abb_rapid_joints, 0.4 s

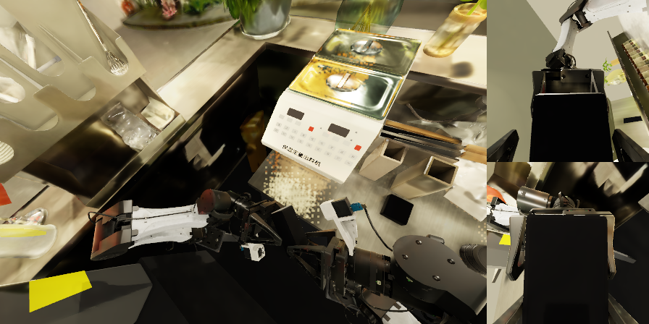R joints 55 47 61 -43 -30 43, 79 -53 332, 3 90 -42, 50 -38 -78, 70. L joints -53 70 25 71 46 105, 94 -18 331, -20 -93 31, 50 -37 -78, 94. Camera 62 4 734, 39 28 -88, 31 -94 -16
T_ROB_R: MoveAbsJ [54.6,47.2,61.0,-43.4,-29.8,43.4], vmax, fine, tool0;
T_ROB_R: g_MoveTo 70.0;
T_ROB_L: MoveAbsJ [-53.3,70.5,25.2,71.5,45.7,105.1], vmax, fine, tool0;
T_ROB_L: g_MoveTo 93.8;

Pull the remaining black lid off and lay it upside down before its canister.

T_ROB_R: MoveAbsJ [47.3,45.4,62.7,-52.7,-32.4,38.4], vmax, fine, tool0;
T_ROB_R: g_MoveTo 29.0;
T_ROB_L: MoveAbsJ [-45.5,68.2,19.2,78.7,52.5,100.0], vmax, fine, tool0;
T_ROB_L: g_MoveTo 94.4;
